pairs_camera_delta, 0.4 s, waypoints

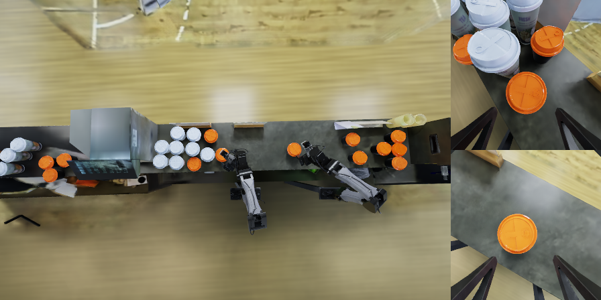R 502 17 1260, -25 -34 91, 86 -51 4, 92. L 9 48 1261, -53 -32 79, 60 -80 8, 91. Camera 1398, 0 -8 -100

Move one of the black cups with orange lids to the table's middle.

R: position x=-25 y=-5 z=+35 rotation rx=+0.0 ry=-0.1 rz=+0.0 | L: position x=-12 y=-6 z=+30 rotation rx=+0.4 ry=-0.1 rz=+0.1 grip=+1
